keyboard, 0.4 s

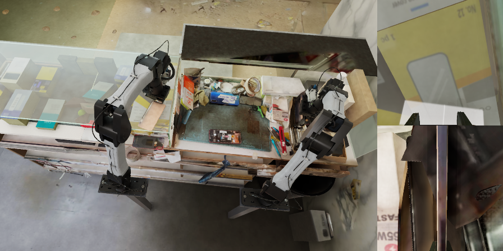R 578 905 548, -3 96 27, 98 8 -18, 6. L -116 810 552, 3 100 8, 92 0 -38, 35. Camera 982, 2 89 46, 100 -2 0

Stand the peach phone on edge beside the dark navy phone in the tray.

R> d1 x6 L> a13 s25 q4
